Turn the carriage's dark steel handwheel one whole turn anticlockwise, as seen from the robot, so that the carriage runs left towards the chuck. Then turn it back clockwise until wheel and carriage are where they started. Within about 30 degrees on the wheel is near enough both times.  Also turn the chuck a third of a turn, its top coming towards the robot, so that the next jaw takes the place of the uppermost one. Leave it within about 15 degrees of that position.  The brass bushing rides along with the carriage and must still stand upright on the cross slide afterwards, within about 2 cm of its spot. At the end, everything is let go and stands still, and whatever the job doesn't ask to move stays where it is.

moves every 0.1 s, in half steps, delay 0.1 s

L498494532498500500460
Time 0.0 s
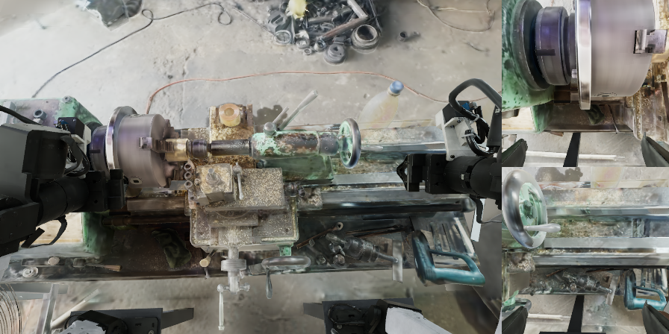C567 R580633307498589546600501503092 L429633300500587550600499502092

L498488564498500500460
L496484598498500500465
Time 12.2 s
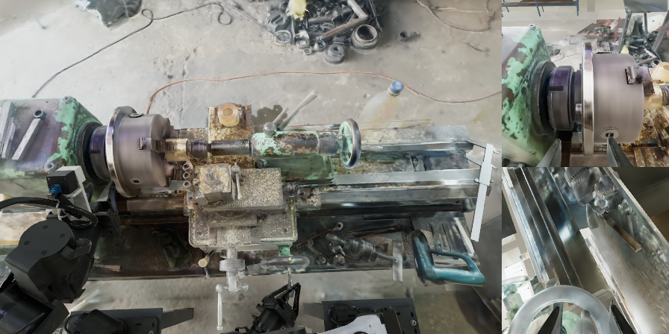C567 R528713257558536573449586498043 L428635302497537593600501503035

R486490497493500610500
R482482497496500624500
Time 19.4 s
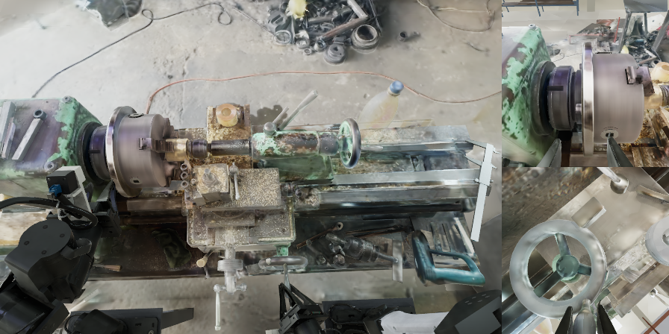C567 R516691257474549583411455498017 L428635302497537593600501503035

R460524503505494364490
R464530502503494364490
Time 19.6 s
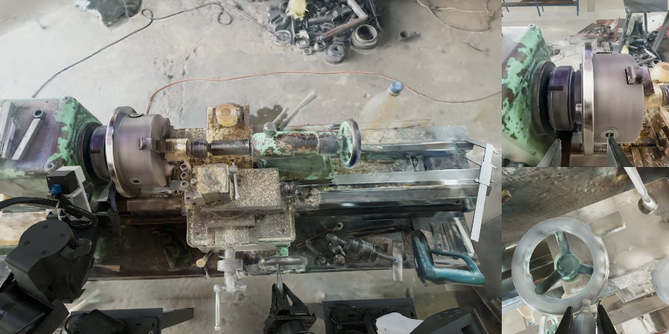C567 R514692256488553584402481498017 L428635302497537593600501503035

R470536502501494364490
R476540502499494366490
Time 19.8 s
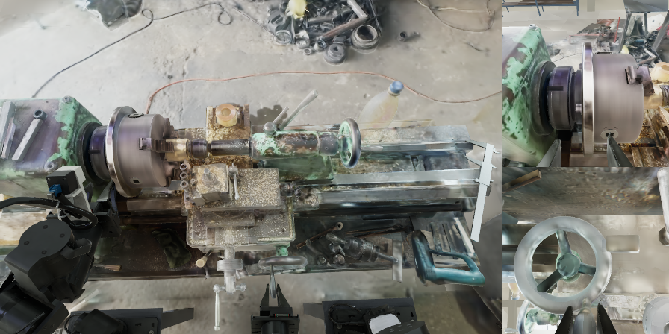C567 R511695256513551585404527499017 L428635302497537593600501503035

R484536503497496388490
R490530503496496408490
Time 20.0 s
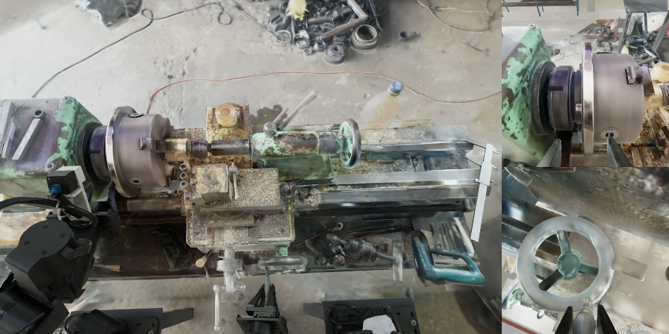C567 R510697256525545586413549499017 L428635302497537593600501503035

R494520504494496443490
R496512504492498465490
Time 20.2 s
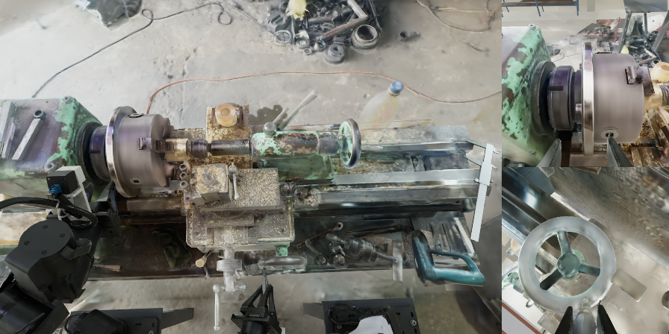C567 R509698256531540586422563499017 L428635302497537593600501503035

R498506504493498480490
R498506504493498482490
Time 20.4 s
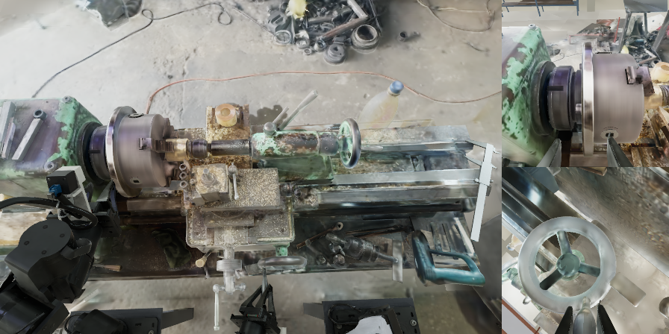C567 R509698256532540586423563499017 L428635302497537593600501503035

R498506504493498482490
R498506504493498482490
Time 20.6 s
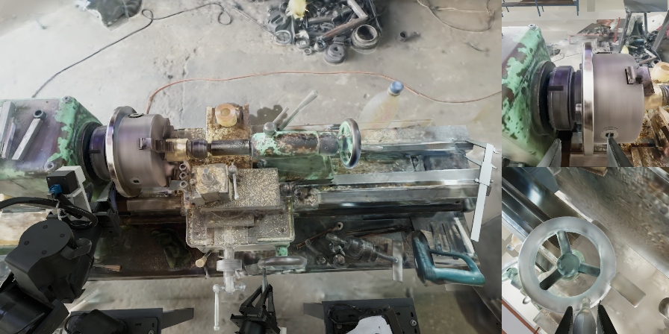C567 R509699256532540586424565498017 L428635302497537593600501503035

R498504504495498484490
R498502504497498490490
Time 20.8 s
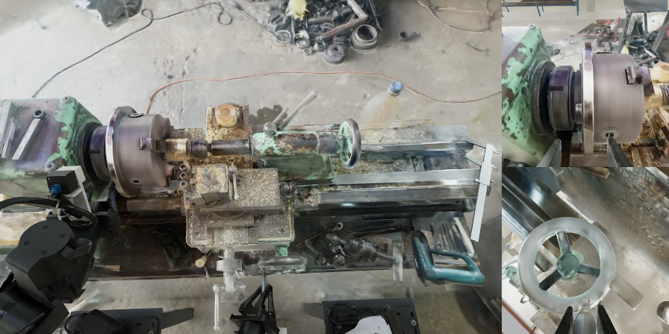C567 R509699256534540585426567497017 L428635302497537593600501503035

R498502504498498494490
R498500504
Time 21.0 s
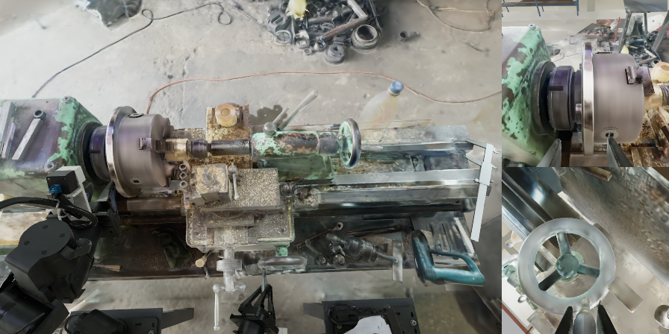C567 R509699256534541585428569496017 L428635302497537593600501503035

R498500504
R500500504
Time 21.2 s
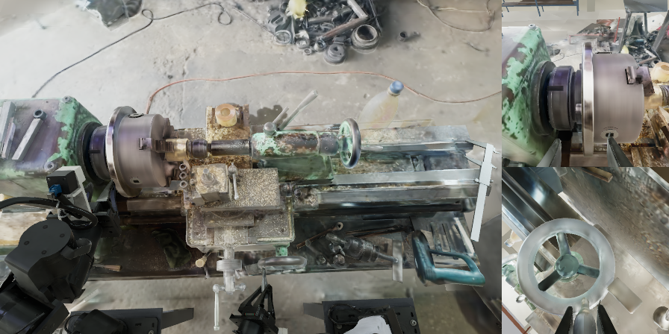C567 R509699256535541585428570496017 L428635302497537593600501503035

R500498504
R498498504
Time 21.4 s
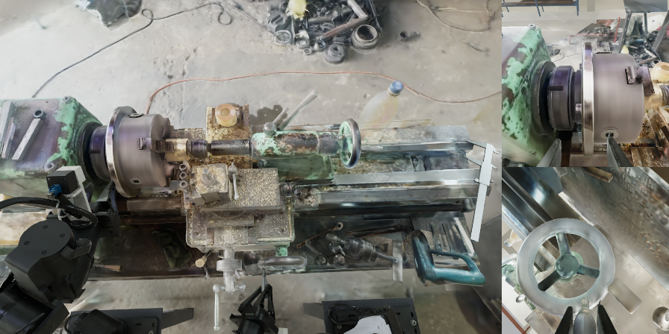C567 R509699256535541585428570496017 L428635302497537593600501503035

R500498504
hold
R500498504
R500492504501500522490
R502484504501500542490
R510470505499500582490
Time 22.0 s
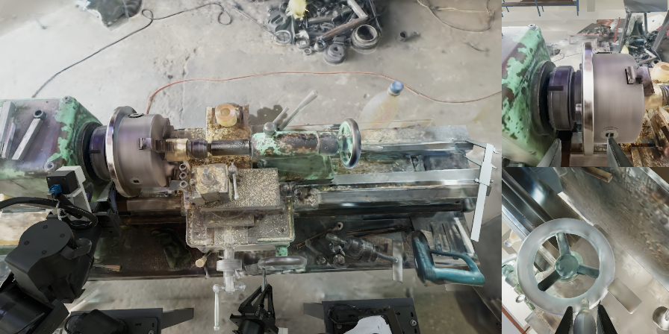C567 R509699256532543585425566495017 L428635302497537593600501503035

R516460505499502612490
R528456504498508628490
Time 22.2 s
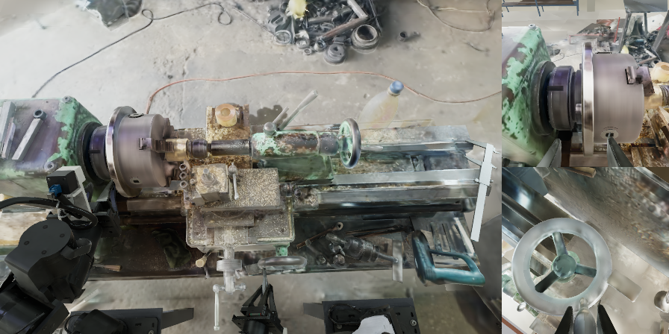C567 R510696256512554584407535490017 L428635302497537593600501503035

R536456504498510632490
R544464505497512634490
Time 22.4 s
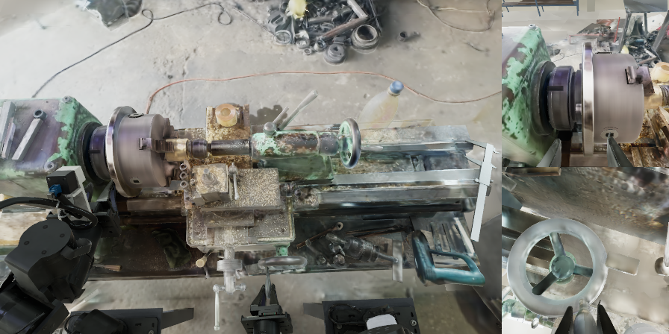C567 R512693256491556583401500490017 L428635302497537593600501503035

R550472505495512634490
R554482507493512634490
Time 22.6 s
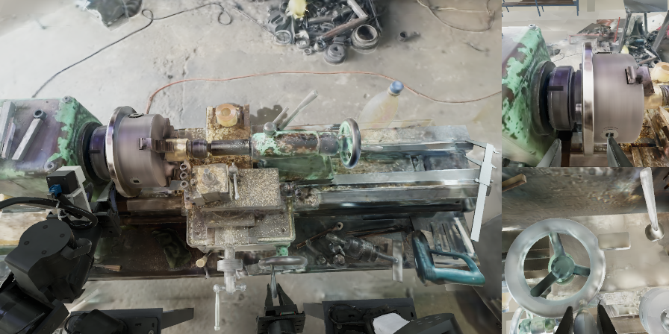C567 R514692257477552582404473490017 L428635302497537593600501503035

R558490508491512634490
R552498507491510614490
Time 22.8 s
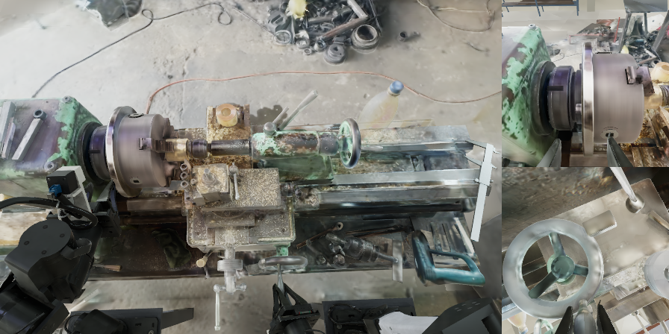C567 R517690257460542581419442490017 L428635302497537593600501503035

R544504507490510596490
R532506506490508561514
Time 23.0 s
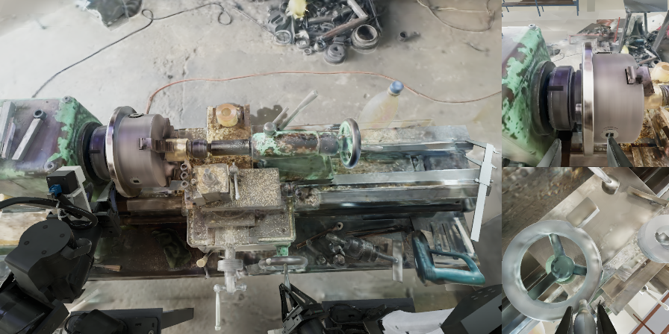C567 R519690257451531582436424491017 L428635302497537593600501503035

R522506507490506537500
R516508503490504501524
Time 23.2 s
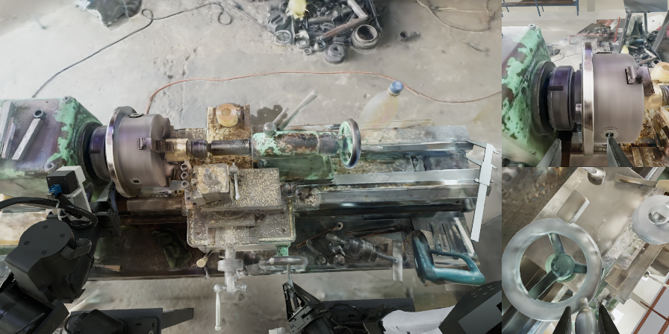C567 R522690258451526583442419491029 L428635302497537593600501503035

R504508494485500477515
R497508490482500441507
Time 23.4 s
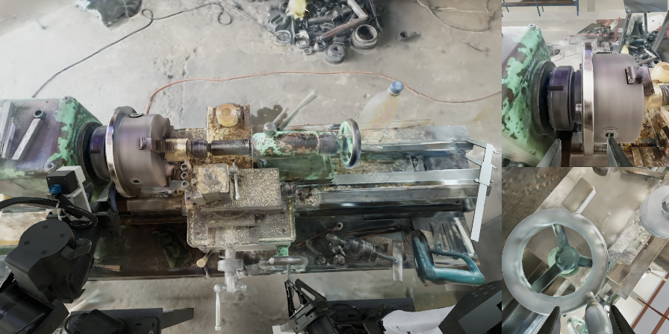C567 R524690260454527585434425489044 L428635302497537593600501503035

R485510481473498416500
R485518477471498396500
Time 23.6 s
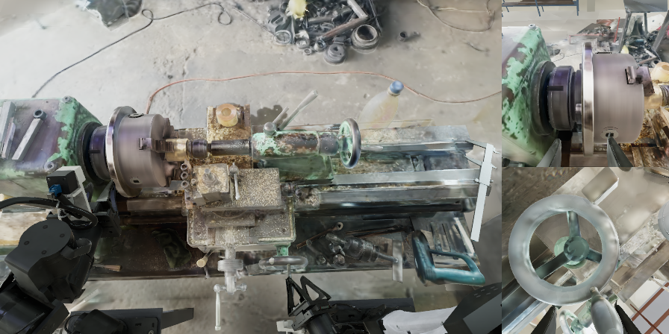C567 R524688261468540586414449492044 L428635302497537593600501503035

R490526473469498384500
R496530472470500380500
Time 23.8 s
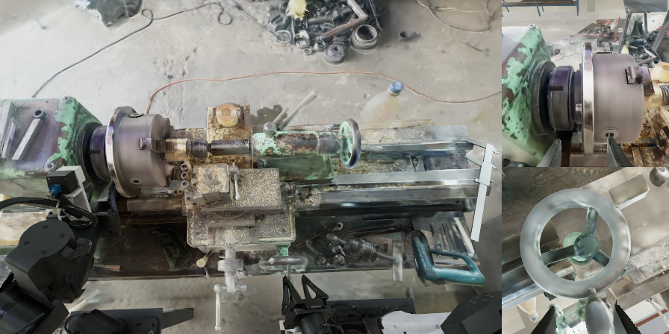C567 R524688261481549585404474494044 L428635302497537593600501503035

R498528472467504382500
R502524472469508384500
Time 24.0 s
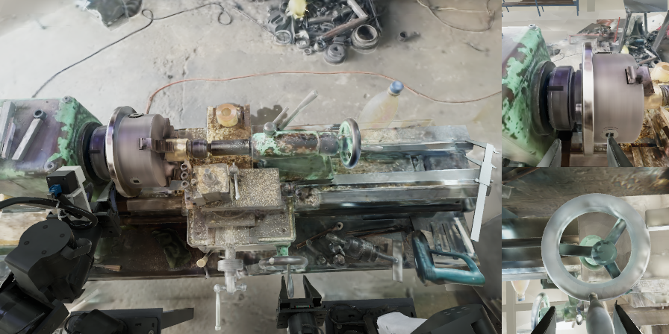C567 R524688261508554584402521496044 L428635302497537593600501503035

R502522472471512384500
R504520472476514406500
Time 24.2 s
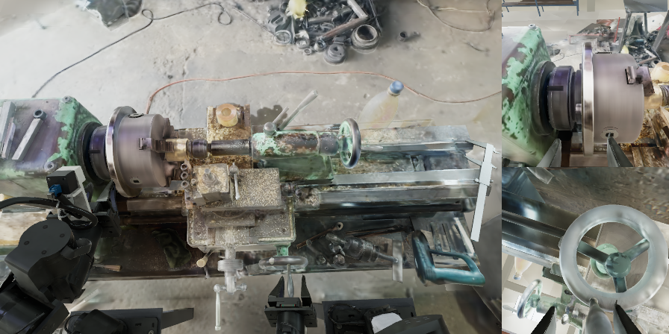C567 R524688260529550582416554497044 L428635302497537593600501503035

R506520472481514429500
R510514475484514465466
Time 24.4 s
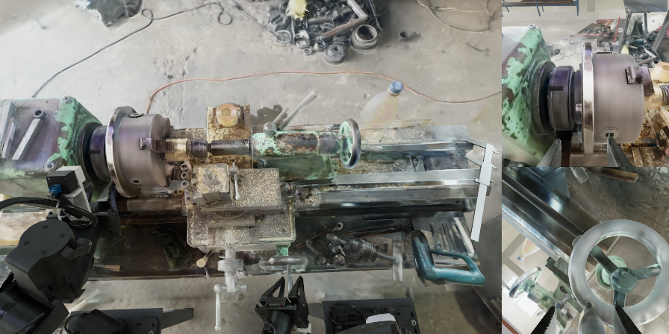C567 R523688260538545581427568497044 L428635302497537593600501503035

R507514478487512489466
R515514481489512521484
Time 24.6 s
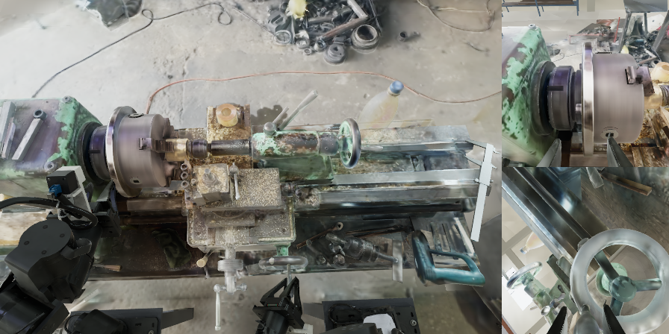C567 R523689260541544580431573496016 L428635302497537593600501503035

R523514479489512543494
R535524480487510581494
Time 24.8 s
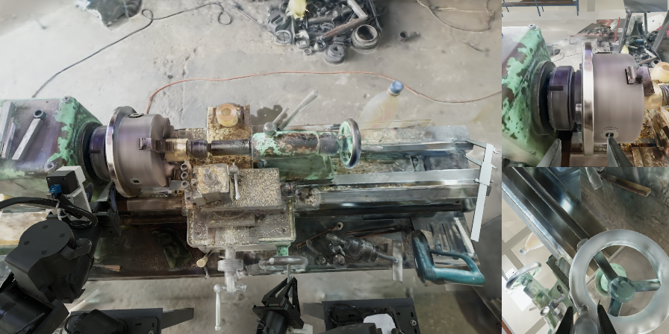C567 R524690260539547579427568495017 L428635302497537593600501503035

R541532483485510609494
R539542482484508621490
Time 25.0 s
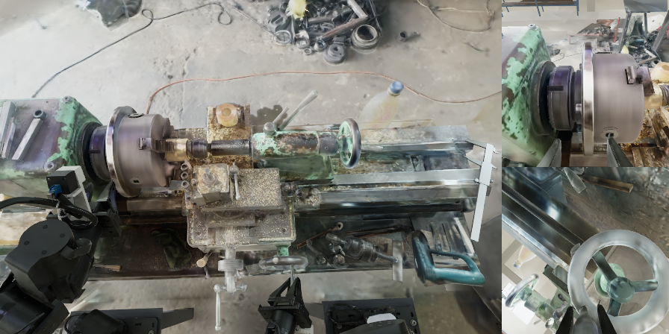C567 R527691260523558578410544493017 L428635302497537593600501503035

R533548484486508621490
R525544484488508601504
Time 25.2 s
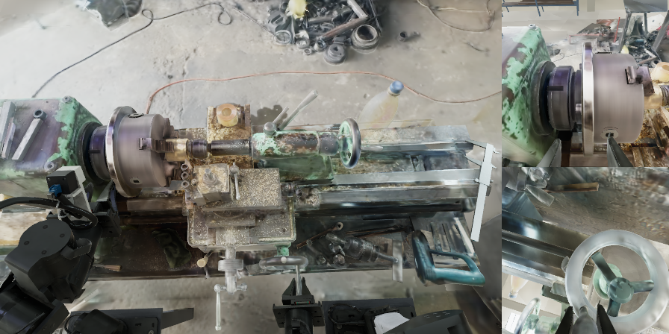C567 R529695260501564577401510493017 L428635302497537593600501503035

R517540483487506581500
R511530485487506547514
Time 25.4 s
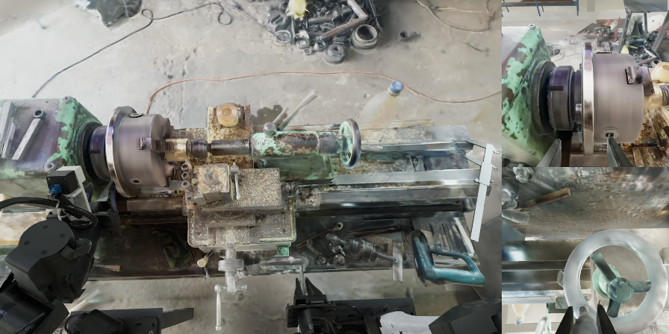C567 R530697260485563577401486493017 L428635302497537593600501503035

R509522485488504525500
R507516484488504493523
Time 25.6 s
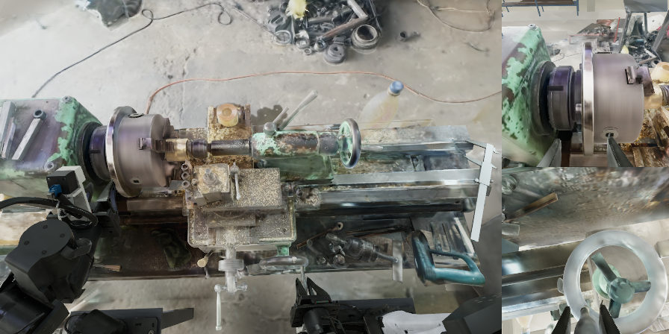C567 R531698260483562577402481493033 L428635302497537593600501503035

R505514482488504473515
R501510480488506437507
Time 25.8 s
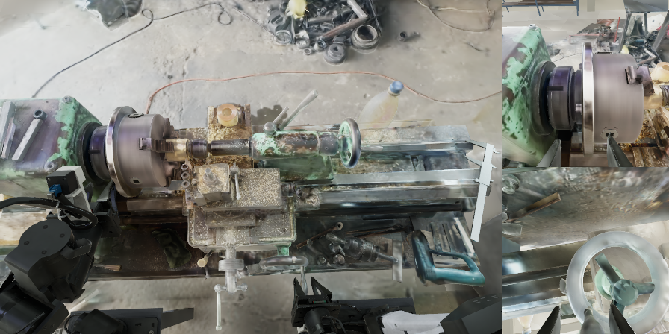C567 R532698260488562578401489493043 L428635302497537593600501503035

R495508478485508415500
R496510476482508401500
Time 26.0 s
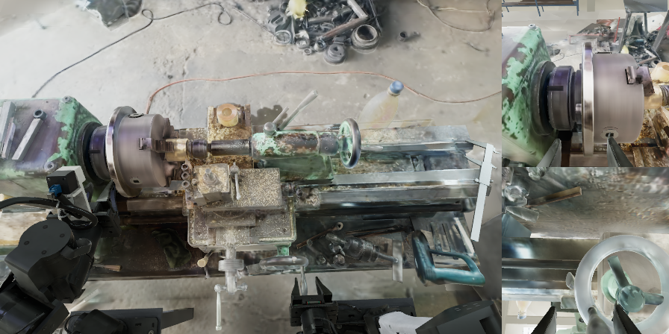C567 R532697260506561579402517495044 L428635302497537593600501503035

R500512476483510397500
R504512476485512395500
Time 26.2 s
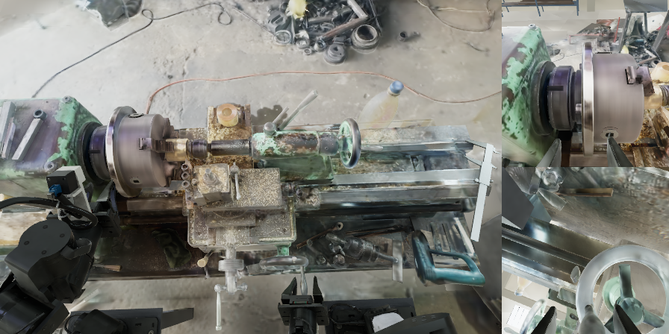C567 R532696260528555579413549496044 L428635302497537593600501503035

R506512476487514395500
R508512476489516415500
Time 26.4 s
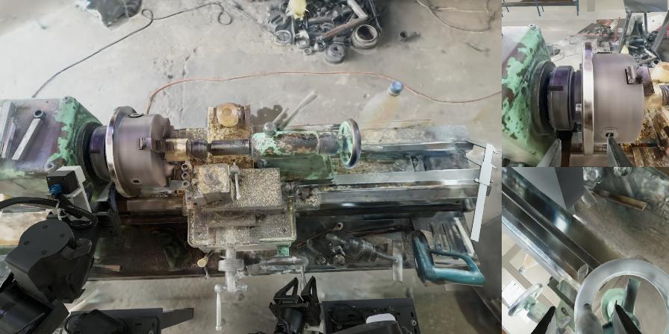C567 R532695260546542578435576497044 L428635302497537593600501503035

R508510476490516435500
R510508477492516467500
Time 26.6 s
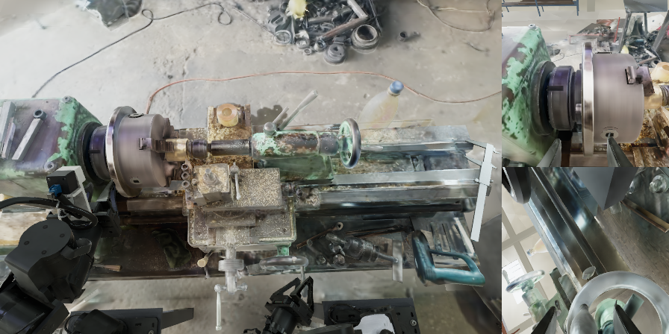C567 R532695260556530577455589497044 L428635302497537593600501503035

R511508479495514490500
R511506479496514502500
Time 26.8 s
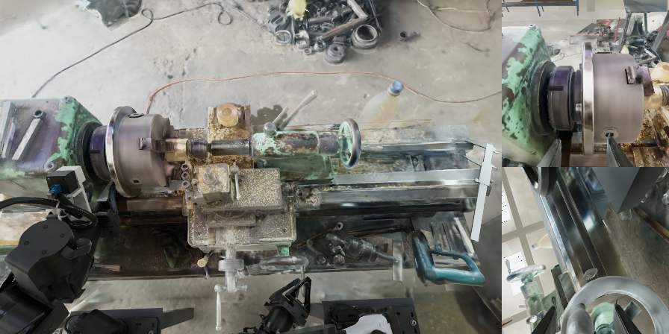C567 R531696260558528577461592496044 L428635302497537593600501503035

R513504481498514504500
R513504481498514504500
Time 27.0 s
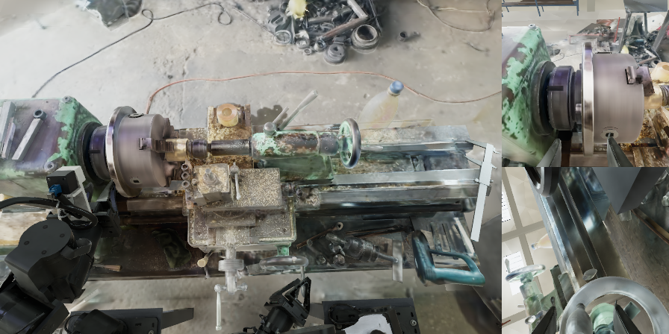C567 R531696260558528576461592496044 L428635302497537593600501503035

R513504481498512504500
R511504483500510504500
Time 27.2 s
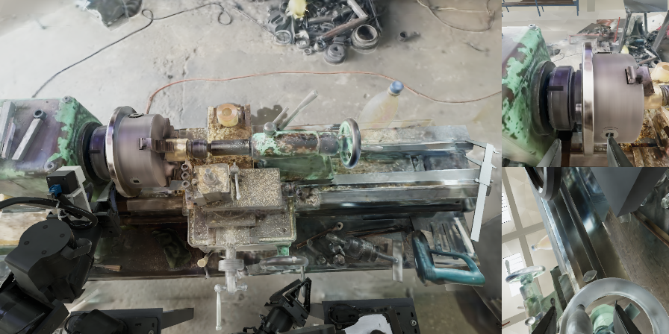C567 R532696259560529575461592496044 L428635302497537593600501503035

R507502486500508504500
R505502492502506504500
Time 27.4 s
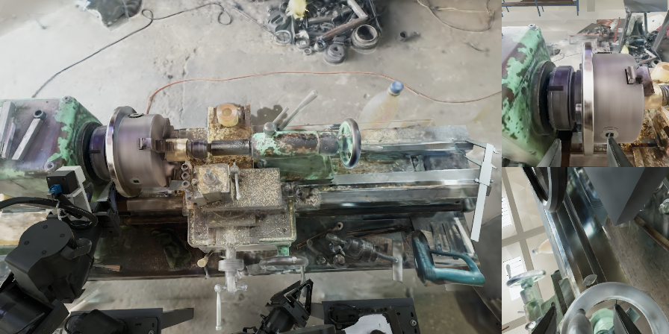C567 R533696258562529573460592497044 L428635302497537593600501503035

R500500496
R500500498
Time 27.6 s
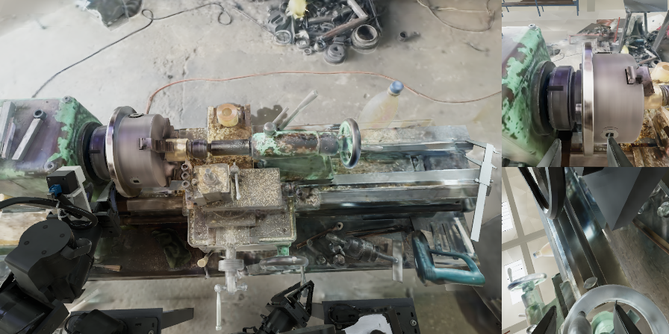C567 R533696258563530572459591498044 L428635302497537593600501503035

hold
R498500500500498500466
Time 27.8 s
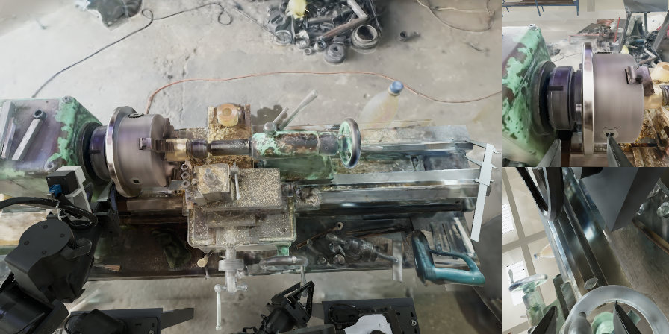C567 R533696258563530572459591498044 L428635302497537593600501503035

R498500500500498500466
R500510500498498524484
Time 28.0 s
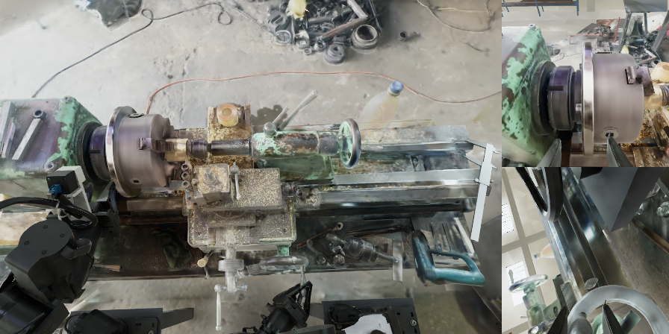C567 R533696258563529572460592499017 L428635302497537593600501503035

R498526500499498548494
R496542500496498590494
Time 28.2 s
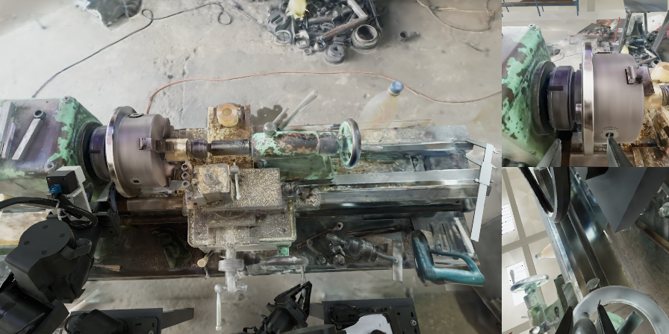C567 R534697258561534572452588498017 L428635302497537593600501503035

R492554499496498618493
R480556501496498632490
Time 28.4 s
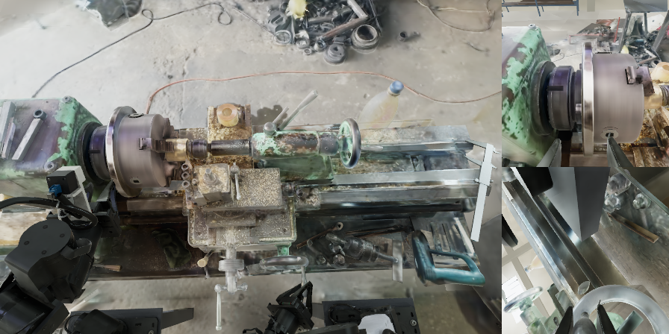C567 R534702258545553571425567497017 L428635302497537593600501503035

R470552500498498632490
R460542499498498630490
